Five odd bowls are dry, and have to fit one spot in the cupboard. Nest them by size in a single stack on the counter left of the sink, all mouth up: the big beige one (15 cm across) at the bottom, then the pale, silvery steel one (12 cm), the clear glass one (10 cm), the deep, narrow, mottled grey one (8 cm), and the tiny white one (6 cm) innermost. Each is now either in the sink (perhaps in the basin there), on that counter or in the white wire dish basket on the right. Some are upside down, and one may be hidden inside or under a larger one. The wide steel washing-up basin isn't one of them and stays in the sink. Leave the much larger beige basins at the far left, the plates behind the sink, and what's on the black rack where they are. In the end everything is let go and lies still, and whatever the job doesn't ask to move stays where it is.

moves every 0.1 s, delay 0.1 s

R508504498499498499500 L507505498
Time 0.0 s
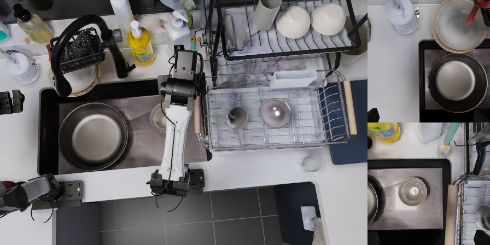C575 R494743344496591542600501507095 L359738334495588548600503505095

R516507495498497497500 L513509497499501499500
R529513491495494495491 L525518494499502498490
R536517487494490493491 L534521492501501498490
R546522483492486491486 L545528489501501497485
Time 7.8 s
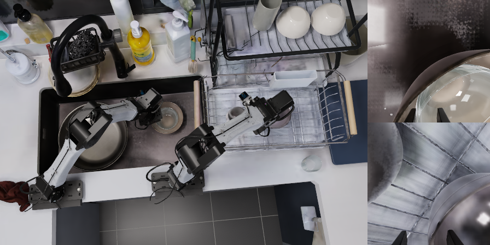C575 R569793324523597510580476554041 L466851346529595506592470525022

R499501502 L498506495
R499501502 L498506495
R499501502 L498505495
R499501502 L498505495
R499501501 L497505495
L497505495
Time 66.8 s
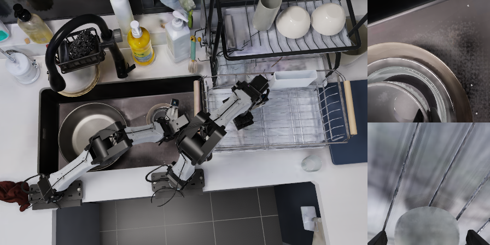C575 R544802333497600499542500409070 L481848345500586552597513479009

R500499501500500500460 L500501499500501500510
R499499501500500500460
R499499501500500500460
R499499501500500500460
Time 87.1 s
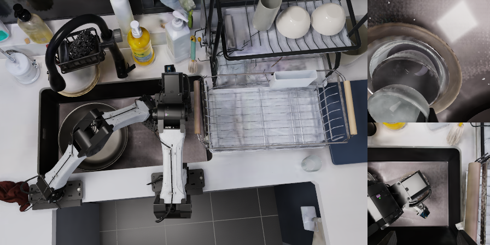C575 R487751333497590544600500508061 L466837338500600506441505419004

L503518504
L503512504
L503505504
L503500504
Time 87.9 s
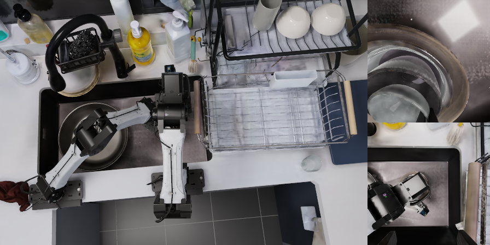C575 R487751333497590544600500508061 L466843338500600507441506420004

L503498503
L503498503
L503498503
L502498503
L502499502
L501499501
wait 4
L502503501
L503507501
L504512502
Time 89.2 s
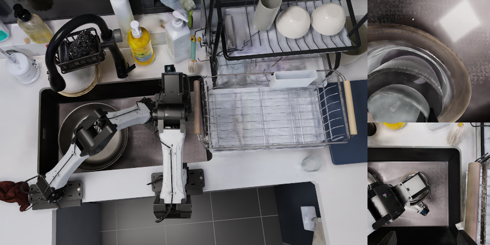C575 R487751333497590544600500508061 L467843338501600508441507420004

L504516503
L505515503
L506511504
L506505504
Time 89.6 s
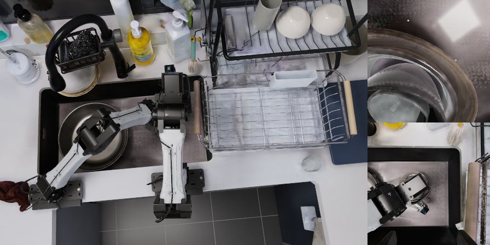C575 R487751333497590544600500508061 L466848338500600507441506420004

L505502504
L505501503
L504501503
L504501502
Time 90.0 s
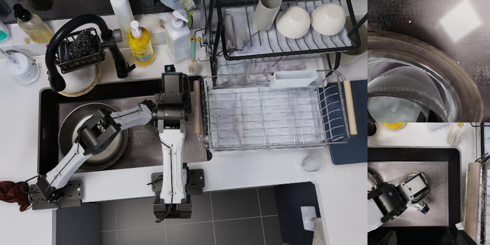C575 R487751333497590544600500508061 L467849339501600508441507420004

L504501502
L504501502
L504501502
L504501502
L504501502
L503501501
L501501500
hold
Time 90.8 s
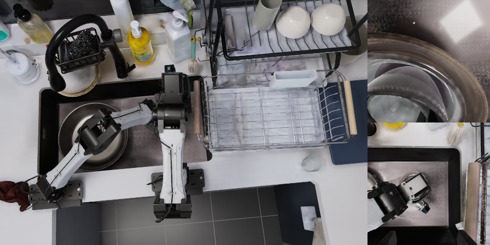C575 R487751333497590544600500508061 L468849339501600508441508420004

hold
L500501499500500500514
L500501499500500500509
L500501499499500500506
hold
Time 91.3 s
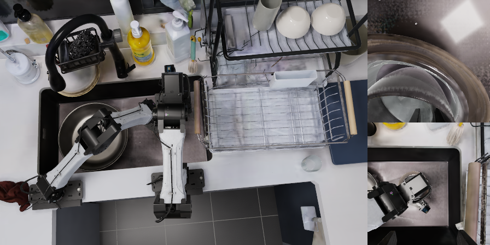C575 R487751333497590544600500508061 L468849340502600509441508420014

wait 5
L499493499
L499487499
L499478498
L499468497
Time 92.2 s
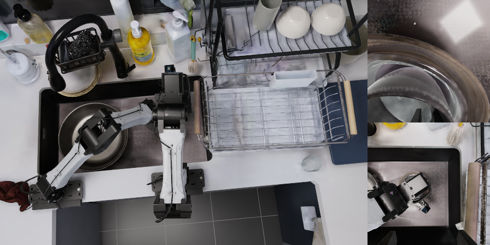C575 R487751333497590544600500508061 L468849339501600508441507420013

L501462493503496498500
L503455491506492496500
L504454483510486493500
L505457478514481492500
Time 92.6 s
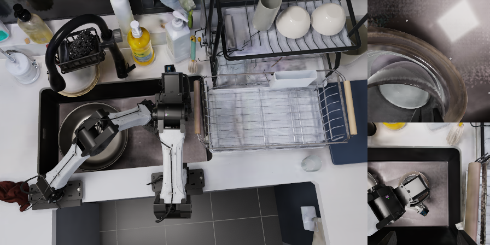C575 R487751333497590544600500508061 L466844336500600508444507418013

L505462475517476490500
L508463478520473488500
L510473486519474488505
L512482494518475487505
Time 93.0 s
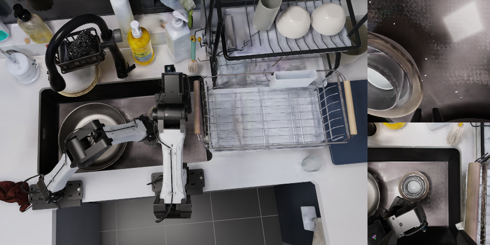C575 R487751333497590544600500508061 L464838323500598519458517411014

L511493504514481489500
L508499509511486492500
L508495512508491493500
L505495510506494495500
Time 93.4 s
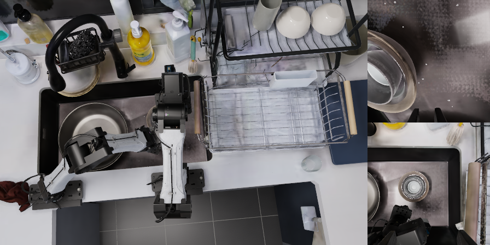C575 R487751333497590544600500508061 L467838321503596529473528408017

L501496508505496497500
L500497506504497498500
L499497505504497499500
L498498504503497499500
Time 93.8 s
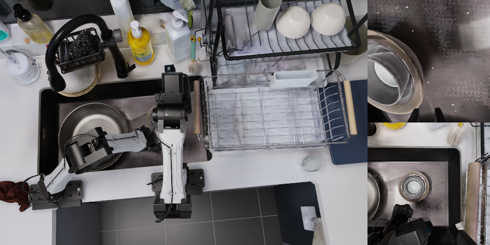C575 R487751333497590544600500508061 L468838322505595531476531408017

L497498504503498499500
L497498505503498499500
L497498504503498500500
L497498503503498500500
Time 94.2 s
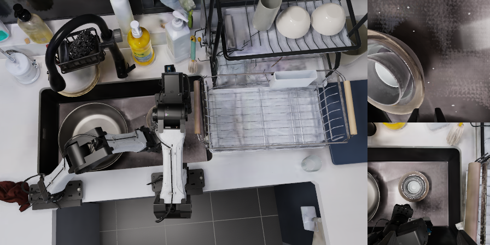C575 R487751333497590544600500508061 L469838322506595531476532408017

L497498503503498500500
L497498504503498500500
L497498504502498500500
L497498504502498500500
L497498504502498500500
L497497504503498500500
L498497503503498500500
L498497503
L498497503
L498497503
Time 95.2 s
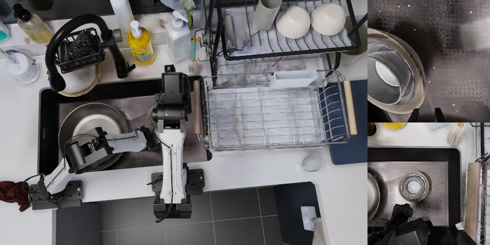C575 R487751333497590544600500508061 L468838322505595532477532408017

L498497503
L498497503
L498498502
L499498501
L500497501
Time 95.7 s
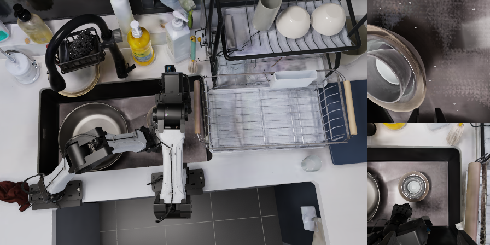C575 R487751333497590544600500508061 L467838323504594533477533408017

L502496502
L502496501
L503499505
L504502509
L504508510
L505514511
L504517510
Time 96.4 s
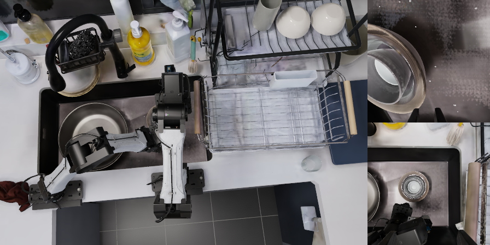C575 R487751333497590544600500508061 L467840323504594533478533408017

L504516507
L505508506501501497500
L506502506501502497500
L505499505
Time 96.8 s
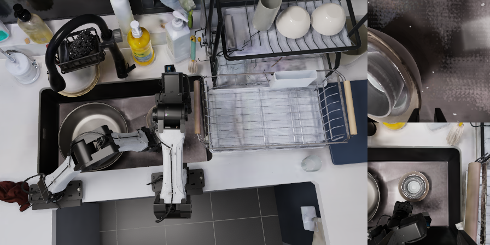C575 R487751333497590544600500508061 L467845324504594533479533408017

L503500504
L502500503
L501500502
L501500502
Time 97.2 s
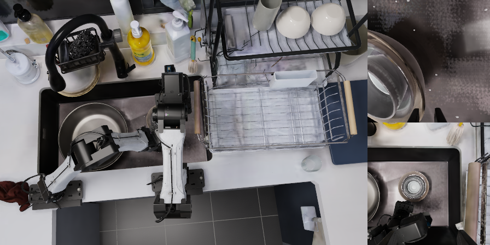C575 R487751333497590544600500508061 L468845325505594534479534408017

L501500502
L501500502
L501501502
L501500502
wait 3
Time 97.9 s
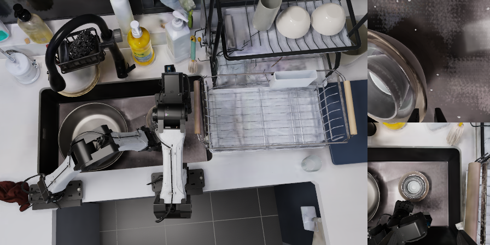C575 R487751333497590544600500508061 L468845325505594534478534409017

hold
L501504501
L502506501
L501507501
L502508500
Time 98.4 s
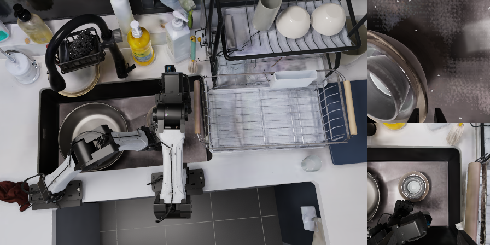C575 R487751333497590544600500508061 L468845326505594534478535409017

L503508501
L504506501
L504506503
L504506504
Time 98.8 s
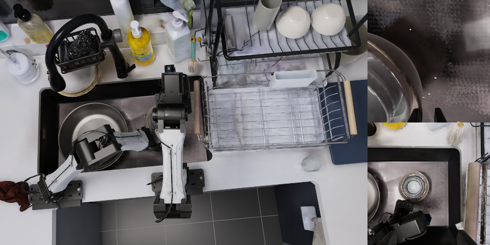C575 R487751333497590544600500508061 L467848326505594534478534409017

L504506503
L504507503
L504507503
L504506503
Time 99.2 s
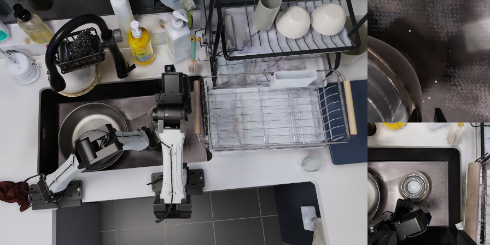C575 R487751333497590544600500508061 L468850326505594534478534409017

L503504502
L503502501
L503500501
L503500501
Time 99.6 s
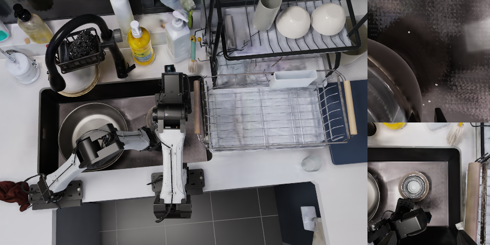C575 R487751333497590544600500508061 L468851327505594534478534409017

L503500501
L503500501
L503500501
L502500501
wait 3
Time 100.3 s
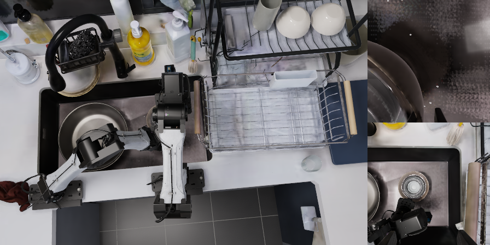C575 R487751333497590544600500508061 L468851327506594534478534409017

L500500500500500500483
L500500500500500500483
L499502498499500501495
L499502497
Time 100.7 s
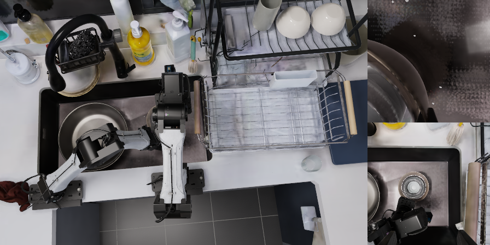C575 R487751333497590544600500508061 L469851328506594535478535409004

L499502497
L498502496
L506493504502499498498
L512484510506499496498
L518471518509498494498
L523457524511498491498
L524446525511498491498
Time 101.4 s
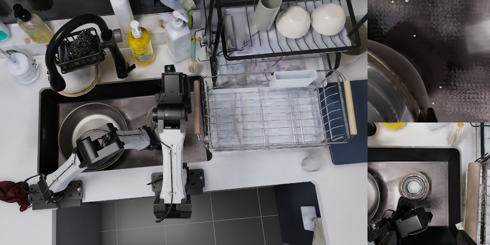C575 R487751333497590544600500508061 L469851328506594534478535409004

L524435526512498490498
L523421525512498490498
L524408525513498489498
L524399525515497488498
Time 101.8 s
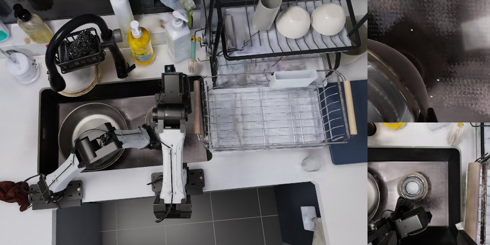C575 R487751333497590544600500508061 L467848327503595532477531408004

L524395526516497486498
L516398523516495487498
L506404519515493489498
L490412513514489490498
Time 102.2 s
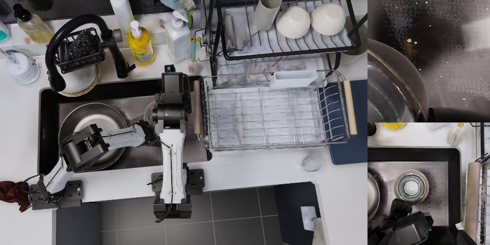C575 R487751333497590544600500508061 L468831327505594533478533408004

L475418507513486492498
L460426503512482494498
L452431502512480495498
L449435503513478495498
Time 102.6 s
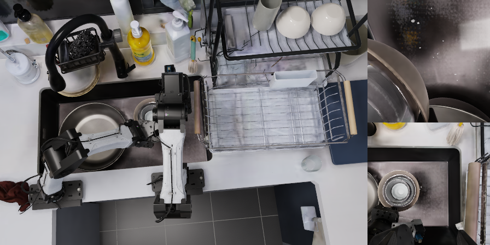C575 R487751333497590544600500508061 L459818323503595531486531406004

L447436503514478495498
L447438503515478495498
L445440503516478496498
L443443503515478497498
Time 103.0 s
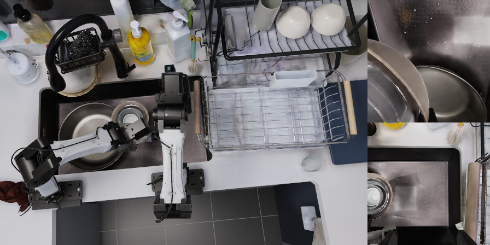C575 R487751333497590544600500508061 L441808317496595530502530405004

L439447502515478499498
L435451502515477500498
L432454501514477501498
L429458502514477503498
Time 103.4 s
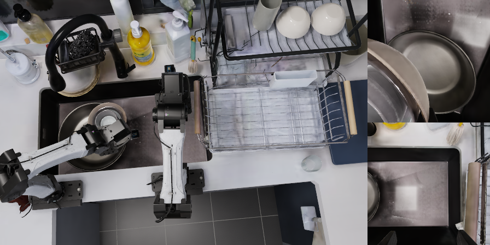C575 R487751333497590544600500508061 L424798313492595529520530407004

L427460503514477504498
L425465504514477505498
L423468504513477506498
L421471506513477507498
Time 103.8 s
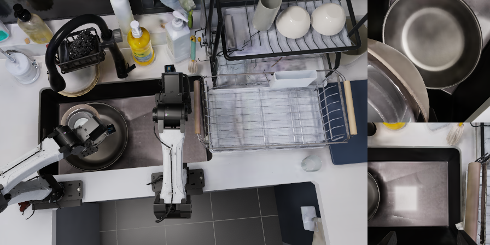C575 R487751333497590544600500508061 L405791311486595527540530414004

L420474508513477509498
L420476510513478510498
L420478512513479511498
L424479514513480512498
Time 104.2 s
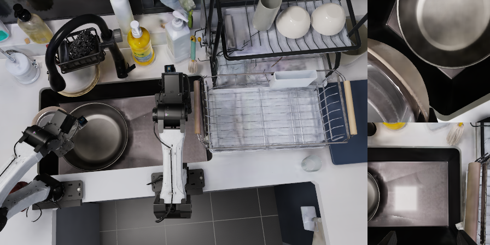C575 R487751333497590544600500508061 L383788311478595523563531429004

L428479516512481512498
L432480521513481513498
L432479525514481513498
L433480529514480514498
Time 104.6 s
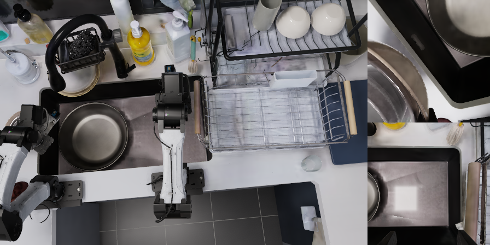C575 R487751333497590544600500508061 L363788311471594515579533448004

L431478532514479514498
L437479534515481515498
L440479536516482516498
L453487533517488516498
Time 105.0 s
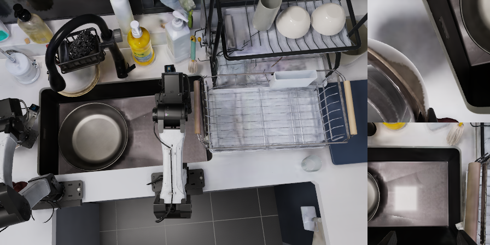C575 R487751333497590544600500508061 L348792314468594506588532466004

L462494530516492516498
L470497525514495516498
L476502520512497515498
L477499517510497515498
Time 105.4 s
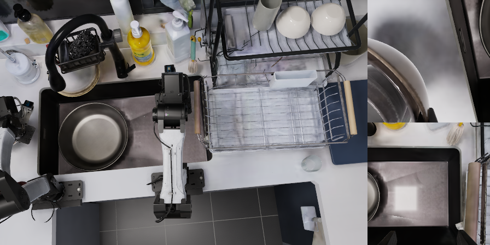C575 R487751333497590544600500508061 L343797318466594508590535473004

L477495517511497515498
L479494516510497513498
L482496514509498512498
L486496510507498509498
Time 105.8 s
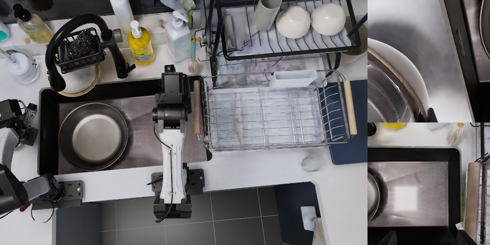C575 R487751333497590544600500508061 L343804317466594507590535473004

L490496507505499507498
L494499502502499504498
L499503498500500502498
L499502498
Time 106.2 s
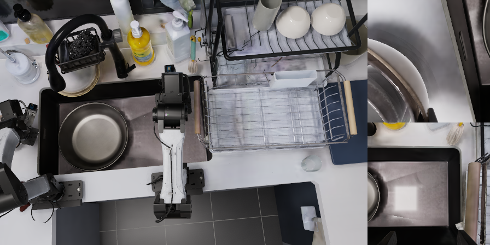C575 R487751333497590544600500508061 L342805318465593508589536473003

L499502497
L499502497
L499502497
L499502497
L499502497
L499502497
L499502497
L499502497501499502514
L499502497501499502511
L500502497500499501508
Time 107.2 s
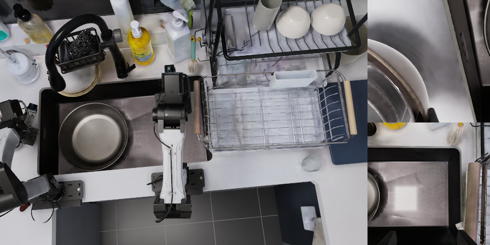C575 R487751333497590544600500508061 L342805318465593508589536473010

L499499499
L499498499
L499498499
L501492498
L503487498
L507477497
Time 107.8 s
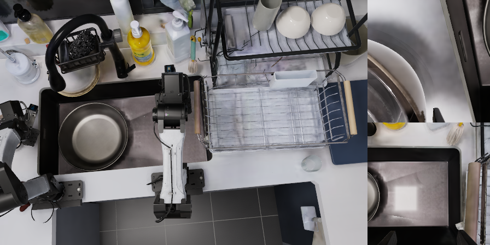C575 R487751333497590544600500508061 L342806317465593507589536473014

L510467497
L511459496504499503508
L510457492504498504508
L508452486505498505523
